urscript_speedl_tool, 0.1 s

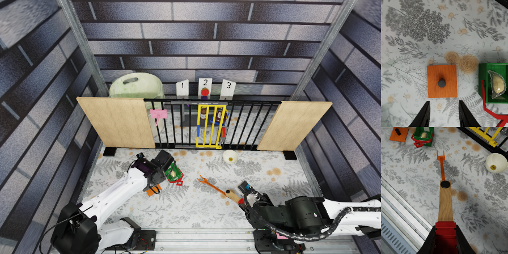R 203 696 215, -39 77 50, 75 -5 66, 23. L -168 785 346, -22 91 34, 84 1 54, 36. Camera 886, 1 77 64, 100 -1 0

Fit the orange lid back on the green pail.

speedl(in_tool([0.000, 0.000, 0.000, 0.00, 0.00, 0.00]), a=5) # right
rq_move(255) # right
speedl(in_tool([-0.004, 0.025, 0.071, -0.09, 0.04, -0.07]), a=5) # left
rq_move(159) # left
